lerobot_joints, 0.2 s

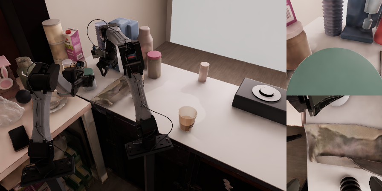R joints 10 120 120 -81 -8 -35, 427 -124 177, 13 17 -98, 71 -70 -3, 92. L joints -19 129 69 44 12 3, 547 -3 86, 83 -50 -27, -52 -86 0, 80. Camera -616 -38 837, 75 -20 -63, -28 -96 -2
{"right_j1.pos": 9.7, "right_j2.pos": 120.5, "right_j3.pos": 120.4, "right_j4.pos": -80.9, "right_j5.pos": -8.5, "right_j6.pos": -35.3, "right_grip.pos": 99, "left_j1.pos": -18.8, "left_j2.pos": 129.2, "left_j3.pos": 68.9, "left_j4.pos": 44.3, "left_j5.pos": 11.8, "left_j6.pos": 3.3, "left_grip.pos": 87}

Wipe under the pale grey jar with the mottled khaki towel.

{"right_j1.pos": 9.2, "right_j2.pos": 118.5, "right_j3.pos": 121.1, "right_j4.pos": -80.5, "right_j5.pos": -9.5, "right_j6.pos": -36.0, "right_grip.pos": 99, "left_j1.pos": -19.6, "left_j2.pos": 132.3, "left_j3.pos": 70.5, "left_j4.pos": 45.9, "left_j5.pos": 10.4, "left_j6.pos": 2.8, "left_grip.pos": 79}
